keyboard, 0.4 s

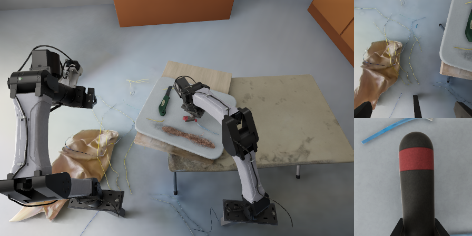R 112 839 550, 26 91 33, 82 -2 -57, 28. L -326 595 433, 7 89 46, 100 -3 -9, 92. Camera 907, 2 85 52, 100 -2 0

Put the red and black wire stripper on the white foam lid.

R> f26 s2 x28
